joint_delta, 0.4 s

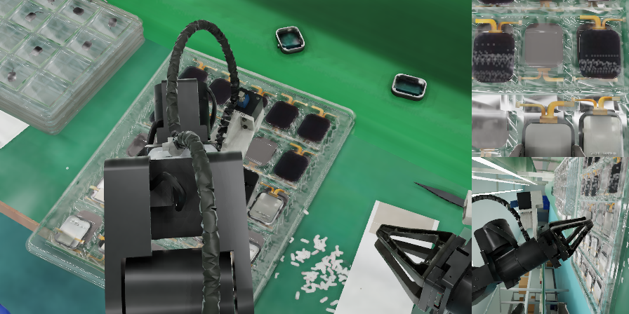R joints 17 109 19 84 -66 80, 253 81 122, 12 99 -4, 8 -5 -100, 24. L joints 36 80 30 -10 18 27, 271 287 39, 57 2 -82, 6 -100 1, 33. Camera -201 -10 864, 50 31 -81, 53 -85 0

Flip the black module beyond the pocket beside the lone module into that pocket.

R500500500500500500501 L497499504520488495490
